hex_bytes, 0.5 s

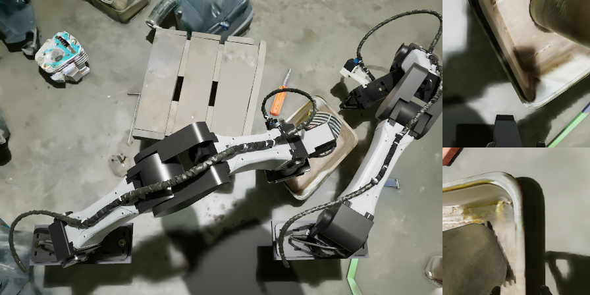R 421 949 421, -51 86 -6, 72 46 52, 28. L 196 838 186, 21 98 0, 94 -21 26, 28. Camera 1036, 4 96 28, 100 -4 0

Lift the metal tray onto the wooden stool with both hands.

800800800800800800B3082774F9C27B3908652B47
